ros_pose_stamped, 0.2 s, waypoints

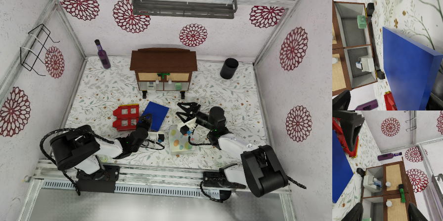R 279 -71 182, 44 89 -11, 29 -3 96, 56. L 261 82 58, 87 -27 -41, -38 15 -91, 91. Camera -122 -21 935, 46 1 -89, 5 -100 1
right_pose: {position: {x: 0.2794, y: -0.0712, z: 0.1822}, orientation: {x: 0.268, y: 0.694, z: 0.666, w: 0.064}}
right_gripper: {position: 0.0560}
left_pose: {position: {x: 0.2607, y: 0.0823, z: 0.0576}, orientation: {x: -0.489, y: 0.683, z: -0.433, w: 0.328}}
left_gripper: {position: 0.0912}

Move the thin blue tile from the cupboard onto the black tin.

right_pose: {position: {x: 0.2795, y: -0.0711, z: 0.1824}, orientation: {x: 0.267, y: 0.694, z: 0.666, w: 0.064}}
right_gripper: {position: 0.0561}
left_pose: {position: {x: 0.2655, y: 0.0754, z: 0.0597}, orientation: {x: -0.488, y: 0.683, z: -0.440, w: 0.320}}
left_gripper: {position: 0.0922}
